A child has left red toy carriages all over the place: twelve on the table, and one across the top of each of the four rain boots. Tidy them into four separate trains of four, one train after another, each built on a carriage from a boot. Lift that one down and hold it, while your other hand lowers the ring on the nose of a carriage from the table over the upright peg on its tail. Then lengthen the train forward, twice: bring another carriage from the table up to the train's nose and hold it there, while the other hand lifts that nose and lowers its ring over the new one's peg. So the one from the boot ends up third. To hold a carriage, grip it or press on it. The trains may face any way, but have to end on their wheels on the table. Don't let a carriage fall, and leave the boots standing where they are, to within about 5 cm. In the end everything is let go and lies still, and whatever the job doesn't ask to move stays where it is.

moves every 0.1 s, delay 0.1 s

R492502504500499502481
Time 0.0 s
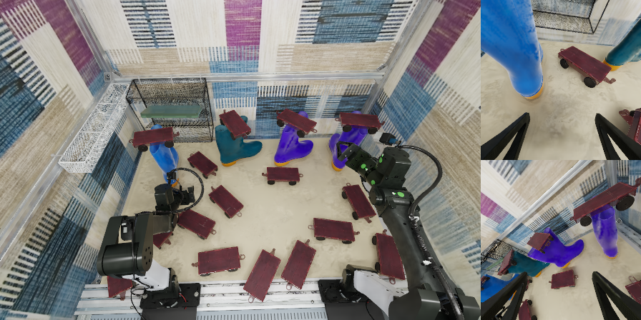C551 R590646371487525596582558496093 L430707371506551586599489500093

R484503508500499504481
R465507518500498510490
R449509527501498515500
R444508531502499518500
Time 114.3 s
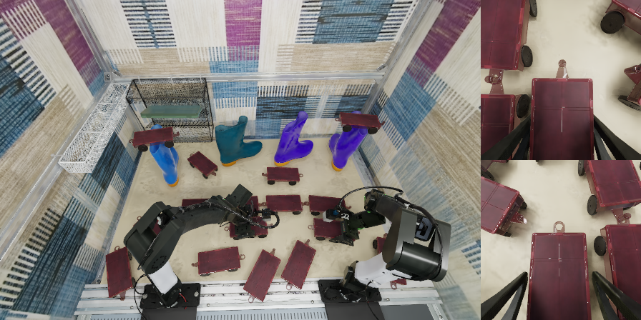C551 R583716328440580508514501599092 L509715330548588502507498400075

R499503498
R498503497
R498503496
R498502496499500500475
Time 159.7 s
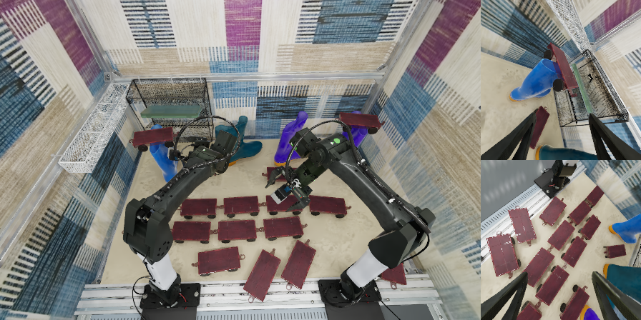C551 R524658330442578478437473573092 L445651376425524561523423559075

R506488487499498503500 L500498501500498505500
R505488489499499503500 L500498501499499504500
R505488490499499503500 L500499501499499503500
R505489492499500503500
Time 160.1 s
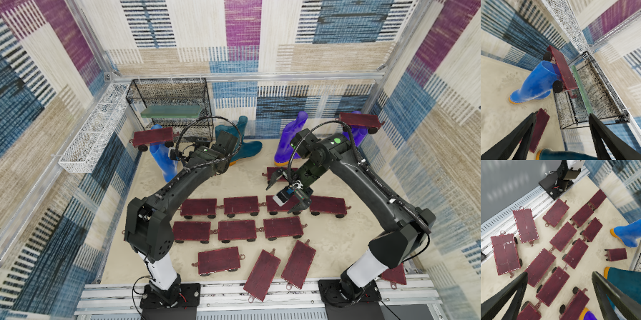C551 R525658328442578476435473571092 L444650376423522560525423559075

R503492494
R502497497
hold
R500502501
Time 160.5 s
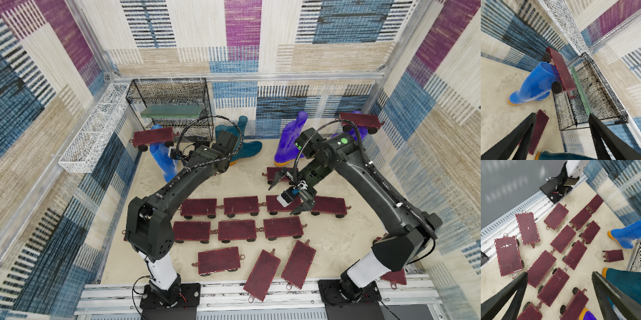C551 R526655326440576476435471571092 L444650376423521560525423559075

R500502501
R500502501
R500502501
R500502501
R500502501
R500502501
R499502501
R499502501
R500502501
R500502500
R500502500
R500502500
hold
R500502500
L499502502503500498500
L498503504506500497500
L493507507514499494500
L488510509521498491500
L484506510528497489500
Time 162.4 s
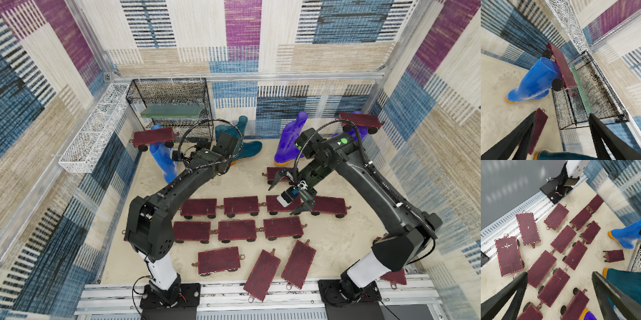C551 R526655326440576476435471571092 L445654378423520561525421556075

L480496512535496486500
L481491513538496486500
L482489513540496486500
L482487512539497487500
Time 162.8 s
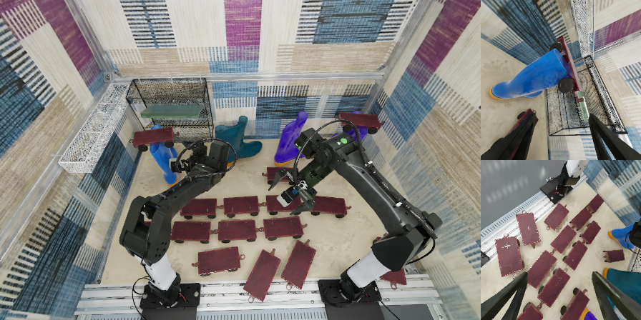C551 R526655326440576476435472571092 L441661381423512562515408536075

L482489510537497488500
L483492510529498491500
L484495509521499494500
L480493512514500496500
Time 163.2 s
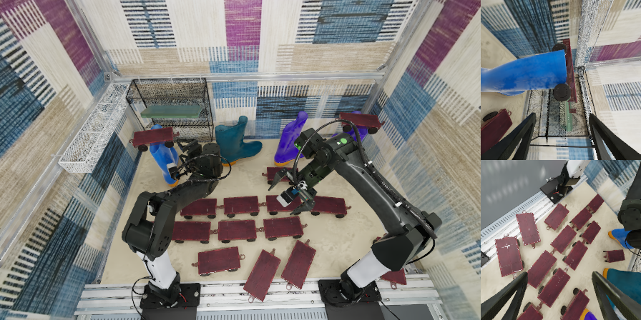C551 R526655326440576476435472571092 L437660385421501561505400508075

L475494515510501498500
L473496517506502499500
L474496519504503499500
L482493517504503499500
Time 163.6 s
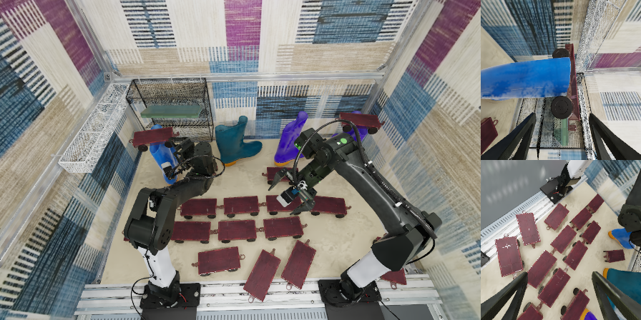C551 R526655326440576476435472571092 L429660388419499558503400502075

L487493515504504499500
L493497511503504500500
L495499508502503500500
L497499505502503500500
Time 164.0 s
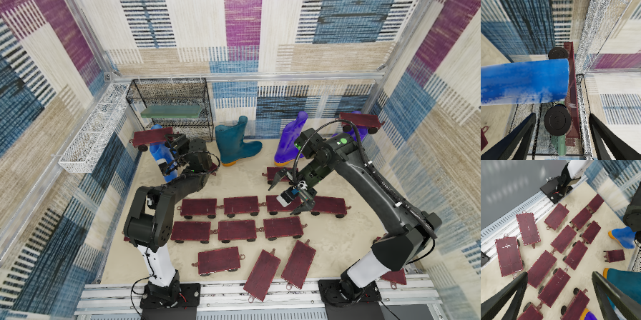C551 R526655326440576476435472571092 L426659392419498559503400500075

L497497504503502499500
L496496504503502499500
L496496503503502499500
L497496503503502499460
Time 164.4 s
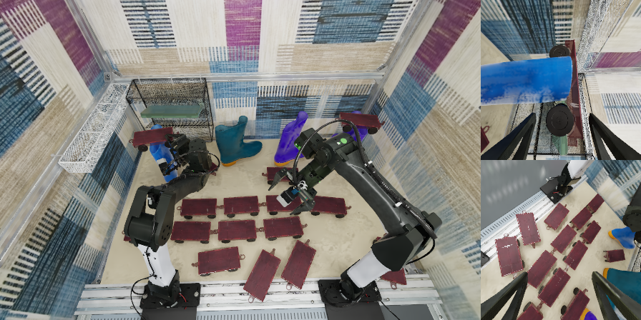C551 R526655326440576476435472571092 L426660392420498560503400501075

L498496502503501499460
L500496501503501499472
L499499499501500500484
L499499499501500500484
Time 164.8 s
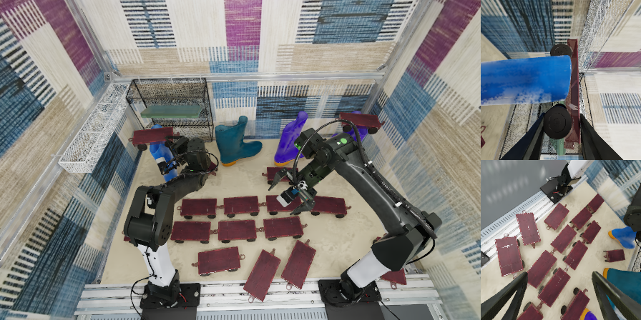C551 R526655326440576476435472571092 L425659393421498561502400499045

L499499499501500500484
hold
hold
hold
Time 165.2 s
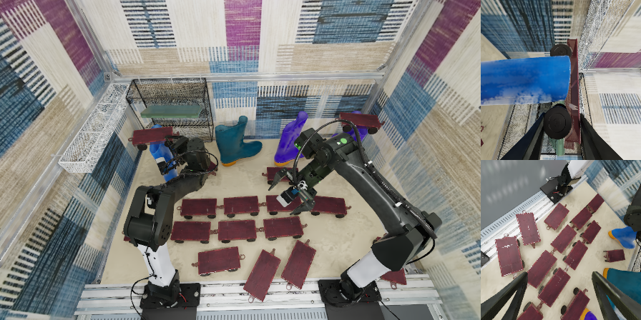C551 R526655326440576476435472571092 L425659393421497561502400498045

hold
hold
hold
hold
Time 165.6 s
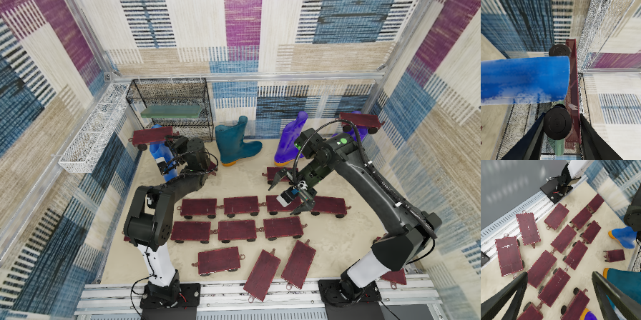C551 R526655326440576476435472571092 L425659393421497561502400497045

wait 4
L500491498501500500490
L499483496
L499471496
L499460496
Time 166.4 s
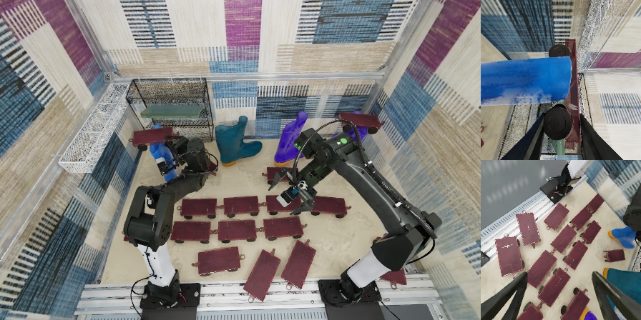C551 R526655326440576476435472571092 L425659393421497561502400499045

L499451497
L499449497503500499490
L505452496505505499490
L510455495507511499490
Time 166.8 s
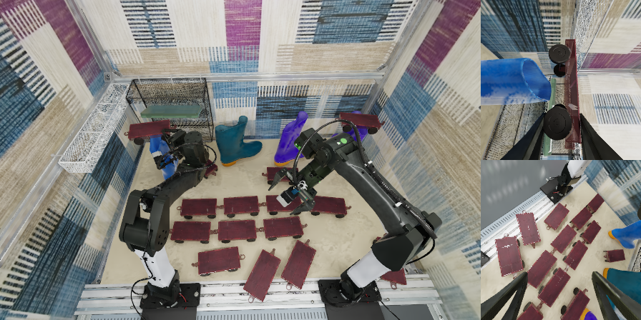C551 R526655326440576476435472571092 L425648393421496561502400496045

L530456498511525500490
L548455501514537501490
L566458499516547503490
L581458498517554504490
